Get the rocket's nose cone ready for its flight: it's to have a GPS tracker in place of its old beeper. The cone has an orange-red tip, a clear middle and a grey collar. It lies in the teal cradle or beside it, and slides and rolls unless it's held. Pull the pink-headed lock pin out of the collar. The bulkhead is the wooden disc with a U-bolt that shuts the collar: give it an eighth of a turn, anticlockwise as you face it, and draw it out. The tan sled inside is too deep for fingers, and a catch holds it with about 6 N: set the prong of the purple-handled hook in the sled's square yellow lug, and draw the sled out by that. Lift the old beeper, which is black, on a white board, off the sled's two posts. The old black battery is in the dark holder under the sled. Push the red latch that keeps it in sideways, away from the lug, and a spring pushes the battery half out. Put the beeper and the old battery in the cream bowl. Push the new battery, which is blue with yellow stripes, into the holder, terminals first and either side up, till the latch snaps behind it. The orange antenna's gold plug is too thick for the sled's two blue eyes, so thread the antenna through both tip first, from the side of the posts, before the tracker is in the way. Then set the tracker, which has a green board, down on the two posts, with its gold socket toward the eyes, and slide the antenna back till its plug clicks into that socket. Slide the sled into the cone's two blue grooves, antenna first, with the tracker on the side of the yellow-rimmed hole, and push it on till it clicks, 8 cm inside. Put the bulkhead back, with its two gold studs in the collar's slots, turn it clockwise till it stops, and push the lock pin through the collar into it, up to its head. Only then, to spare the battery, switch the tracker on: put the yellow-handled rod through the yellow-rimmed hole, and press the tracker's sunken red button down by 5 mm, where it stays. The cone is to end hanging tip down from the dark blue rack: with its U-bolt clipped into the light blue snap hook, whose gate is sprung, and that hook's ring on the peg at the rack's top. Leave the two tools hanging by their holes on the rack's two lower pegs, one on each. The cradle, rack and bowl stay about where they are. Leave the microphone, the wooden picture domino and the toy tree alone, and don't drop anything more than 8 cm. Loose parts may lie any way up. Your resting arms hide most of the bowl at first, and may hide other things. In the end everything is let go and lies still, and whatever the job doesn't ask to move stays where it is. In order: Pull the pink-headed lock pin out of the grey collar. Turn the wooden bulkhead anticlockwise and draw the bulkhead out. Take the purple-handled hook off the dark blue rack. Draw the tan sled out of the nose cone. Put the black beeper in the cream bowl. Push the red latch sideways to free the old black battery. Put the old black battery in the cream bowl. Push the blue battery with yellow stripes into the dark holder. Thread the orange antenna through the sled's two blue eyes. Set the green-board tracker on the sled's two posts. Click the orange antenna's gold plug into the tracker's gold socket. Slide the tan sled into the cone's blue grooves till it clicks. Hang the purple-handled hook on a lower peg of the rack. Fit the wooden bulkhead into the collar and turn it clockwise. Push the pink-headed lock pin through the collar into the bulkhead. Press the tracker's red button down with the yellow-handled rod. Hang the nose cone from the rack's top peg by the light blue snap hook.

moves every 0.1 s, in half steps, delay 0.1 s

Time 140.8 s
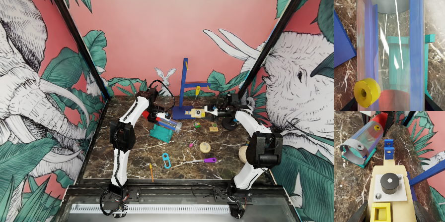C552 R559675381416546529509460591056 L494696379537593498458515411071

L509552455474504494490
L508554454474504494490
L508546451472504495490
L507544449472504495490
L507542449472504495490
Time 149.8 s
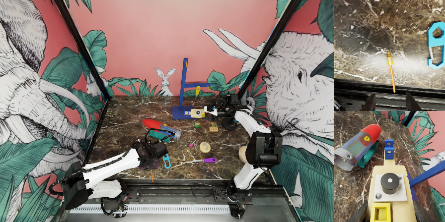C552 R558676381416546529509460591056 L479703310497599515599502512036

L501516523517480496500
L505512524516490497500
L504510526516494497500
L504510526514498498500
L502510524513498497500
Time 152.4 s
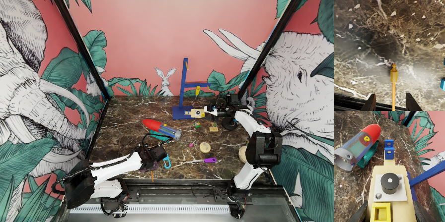C552 R558676381416546529509460591056 L477715312495598520597500523036

L512536505495504494500
L512532505496504495500
L514528504498502494500
L511526504496502495500
L508524503496502495500
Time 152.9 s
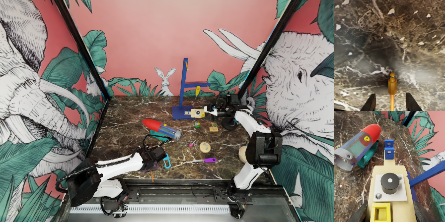C552 R558676381416546529509460591056 L477721313497598520597499523036

L508522503496502495500
L508522501496504495500
L505520503497504500500
L504518505
L504512505
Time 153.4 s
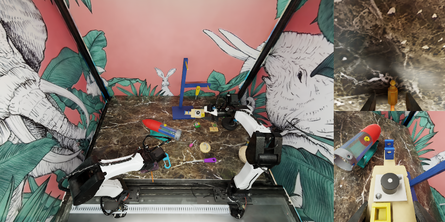C552 R558676381416546529509460591056 L477724314497598520597498523036

L501510502
L503508500
L502508499
L502506499
L502506499
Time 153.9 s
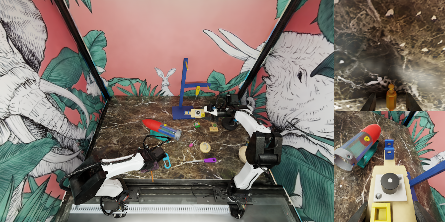C552 R558676381416546529509460591056 L477725315498598520597498523036

L502506499
L503504497
hold
hold
hold
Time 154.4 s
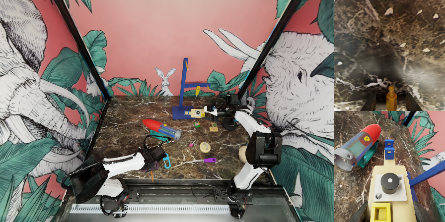C552 R558676381416546529509460591056 L477725315497598519598498522036

hold
hold
L500500500501498502464
L500500500501498502464
L500500500501500502486
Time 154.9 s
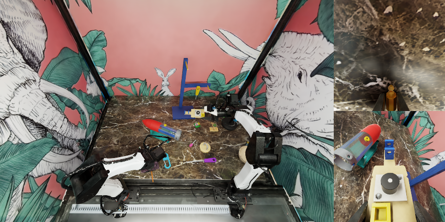C552 R558676381416546529509460591056 L478725315498598519598498522012

L498498501501498502490
L498498501501498502490
L498498501501498502490
hold
hold
hold
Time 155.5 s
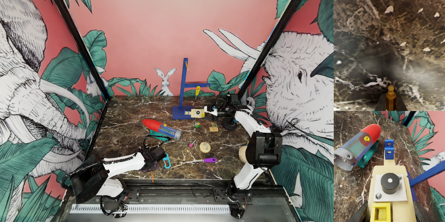C552 R558676381416546529509460591056 L477725315497598519597498523011

hold
L498456501501502502490
L499412498500504500490
L510412496497518500490
L516436488494532502490
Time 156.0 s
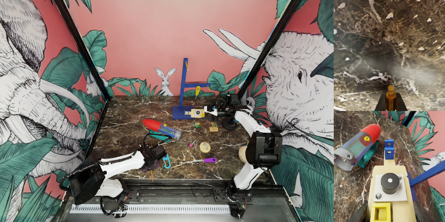C552 R558676381416546529509460591056 L478719316498598519597498523011

L516478478487546509490
L521498479487554509490
L532500485488558505490
L543496489489560499490
L547494491490562498490
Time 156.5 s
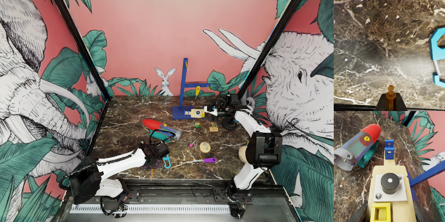C552 R558676381416546529509460591056 L482714315497599516600503498011

L547494491490562495490
L547496491490562495490
L549496489490562495490
L552496490492562494490
L553494491492564494490
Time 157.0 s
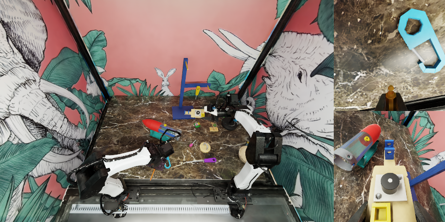C552 R558676381416546529509460591056 L488715314499599512593505464011

L552494492492564491490
L552494492492562491490
L549494489492562491490
L551494488491564492490
L551494488491564492490
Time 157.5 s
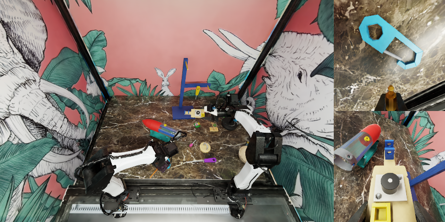C552 R558676381416546529509460591056 L495715313501600507575504434011

L549496487491564492490
L545496485491564492490
L544496483491564492490
L544494483491562492490
L541494483489562494490
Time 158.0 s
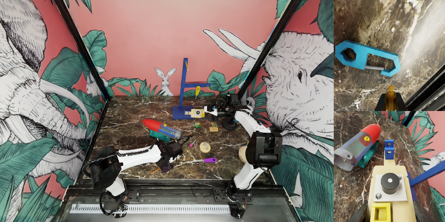C552 R558676381416546529509460591056 L501715312502600503548502412011

L538494480489564494490
L537496479486564493490
L537496479488564492490
L540494479488564492490
L543494479488564489490
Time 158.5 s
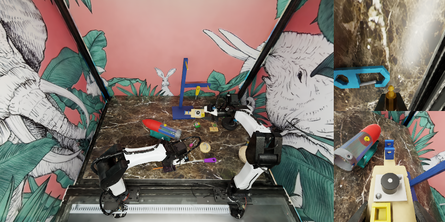C552 R558676381416546529509460591056 L507716311502600499515498401011

L544494481488564489490
L543494479488562489490
L543494479488562489490
L541494478487564488490
L541494478487564488490
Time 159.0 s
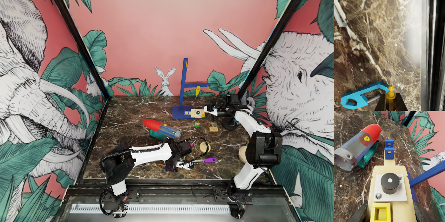C552 R558676381416546529509460591056 L513716310503600495480496402011

L541494478487564488490
L543494476488564486490
L542494475487564485490
L542494475487562485490
L540494476487562485490
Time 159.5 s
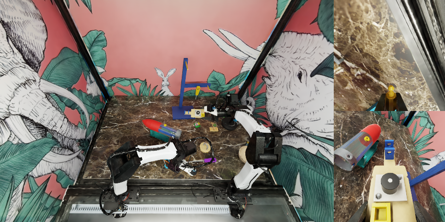C552 R558676381416546529509460591056 L519716309504600491448495415011

L542494475487562485490
L540494473487564485490
L542494475487564485490
L543500476488560484490
L543506479490556482490
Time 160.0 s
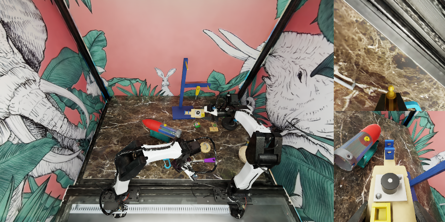C552 R558676381416546529509460591056 L526716308505599488422496438011

L531518478488540486490
L524524479488528486490
L521524482490516488490
L517522480490512488490
L514520480489508491490
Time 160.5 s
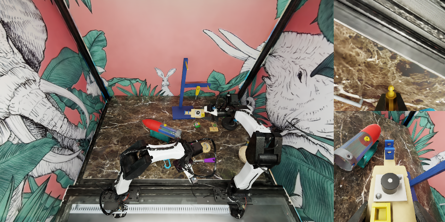C552 R558676381416546529509460591056 L528720307505599487412498453011

L511520480488508492490
L511520480488506492490
L511520480488506492490
L511516480489504494490
L510512484489504494490
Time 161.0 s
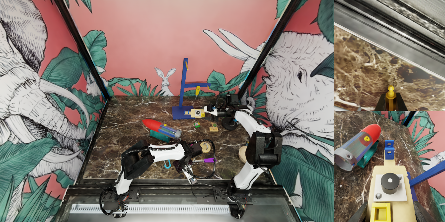C552 R558676381416546529509460591056 L528723307505599487411499454011

L507510486489502494490
L505508485489502494490
L504508483490502495490
L506506482490502495490
L505504485489502494490
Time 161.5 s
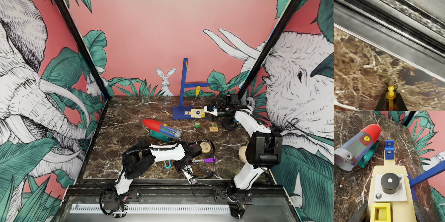C552 R558676381416546529509460591056 L528724307506599487411499454011

L505504485489502494490
L505504485490502495490
L507502486490502495490
L506500489493502495490
L503500495
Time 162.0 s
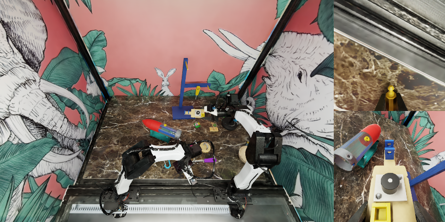C552 R558676381416546529509460591056 L529725306507598484411499455011

L502500496
hold
hold
L498500501501500502526
L498500501501500502526
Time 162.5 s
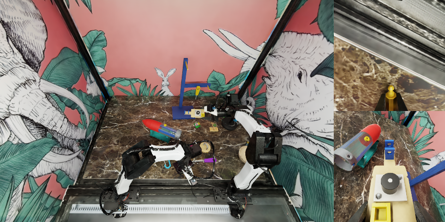C552 R558676381416546529509460591056 L529725305508598482411499455013

L498500501501500502520
hold
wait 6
L497470505
L494440508
L494412511
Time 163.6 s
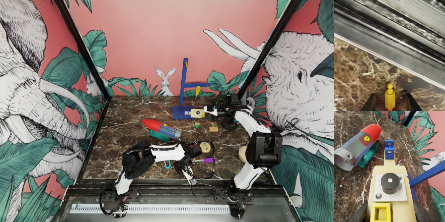C552 R558676381416546529509460591056 L529724305507598482411498455036

L495424507
R496500498 L488414513498492491514
R492500497499498498490 L481408521497484487514
R492502497 L484416522495482485507
R490504495499496498490 L492426531493474474500
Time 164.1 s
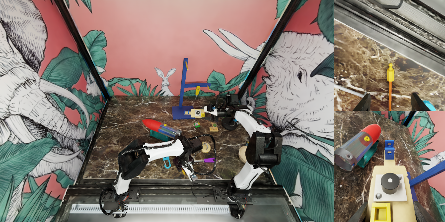C552 R558676381416546529509460591056 L528713308509598482412499453049

R488506495497496500490 L493442535490468467500
R488506495 L490450543487462461500
R488506495497496500490 L492448549488460458500
R486506493497494500490 L499442551488462452500
R486506493497494500490 L503438550488464449500
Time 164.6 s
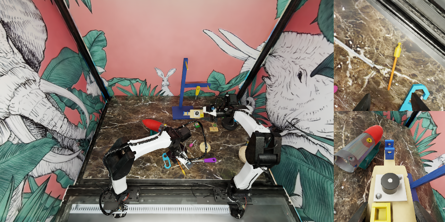C552 R556676380415546527507460591056 L523705317527594481425508434049

R486504493497494500490 L502438551490464448500
R485500495497494500490 L503436553491466447500
R485498495498494501490 L503434556491468444500
R483498496498494501490 L503432558493468443500
R483496496498494501490 L501432562493470443500
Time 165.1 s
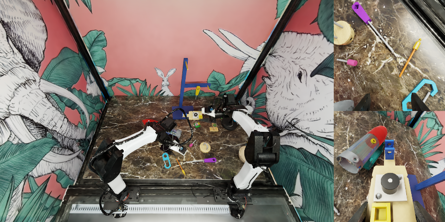C552 R554678379415547523504462592056 L518698329553584484447518417049

R483494496498494501490 L500430564494472441500
R483494496498492501490 L499428567497474439500
R482492494498492501490 L496426569500476439500
R482494494498492501490 L495428573502478438500
R479494491498492501490 L494428579502480438500
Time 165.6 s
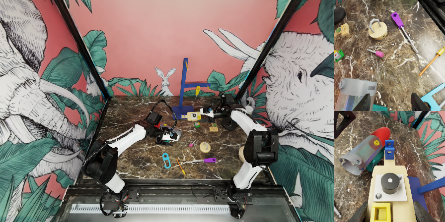C552 R552679378414548520501463593056 L514692343575565494473523407049

R479494491500492503490 L491428582505482438500
R479494491500492503490 L488428581507486438500
R485494495500494503490 L495442562508492451500
R485494495498494501490 L493444562510496454500
R482494494497492503490 L490442564515498456500
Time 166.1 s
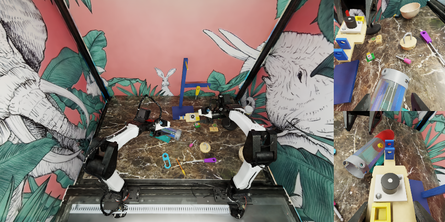C552 R549679376414548517498464593056 L509685358591541507496527404049

R481494493497492503490 L484442567516496457500
R482492494500494503490 L496446559517498464500
R488492495500494503490 L512446545519500470500
R489492496 L523446536519502476500
R490490498 L518450527518502482500
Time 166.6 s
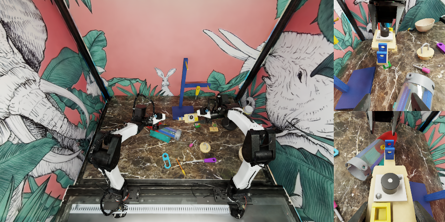C552 R547680375414549514495465593056 L507682370596524513506529405049

R492490499 L520456517517504486500
R494488500 L524462506516504488500
R496488501 L527472501513506491500
R497488503 L527476498512506492500
R498488501501500504490 L524480500512504495500
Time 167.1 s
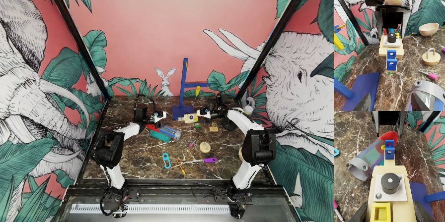C552 R547679375414549513494465593056 L510680372597519514507531405049

R498488501 L523480502512502495500
R498490501 L521480503512502495500
R497490500 L517478507512500495500
R497488500 L509476508512500495500
R497490500 L508474509513498494500
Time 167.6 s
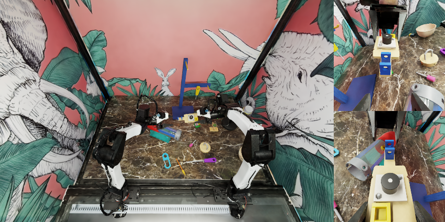C552 R547679375414549513494464593056 L513681371598519511505530405049

R497490500 L508472509513498494500
R497490500 L507474508513498494500
R497492500 L505478506510500496500
R500494500 L504484505509500498500
R500496500 L501488502
